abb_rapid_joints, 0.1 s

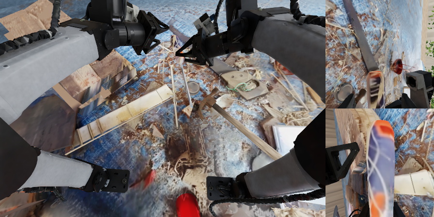R joints 9 104 81 -39 -53 23, 385 -27 195, 14 84 -53, 9 -55 -83, 25. L joints -13 96 72 -12 31 -57, 440 40 224, 57 -65 -50, 16 -51 84, 54. Camera 51 -4 567, 37 6 -93, 7 -100 -4
T_ROB_R: MoveAbsJ [9.5,103.8,80.9,-39.3,-53.0,23.2], vmax, fine, tool0;
T_ROB_R: g_MoveTo 25.1;
T_ROB_L: MoveAbsJ [-13.2,95.6,72.1,-12.2,30.8,-57.4], vmax, fine, tool0;
T_ROB_L: g_MoveTo 53.7;

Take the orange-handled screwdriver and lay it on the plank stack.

T_ROB_R: MoveAbsJ [9.5,103.9,80.7,-36.4,-54.3,23.5], vmax, fine, tool0;
T_ROB_R: g_MoveTo 0.0;
T_ROB_L: g_MoveTo 54.1;
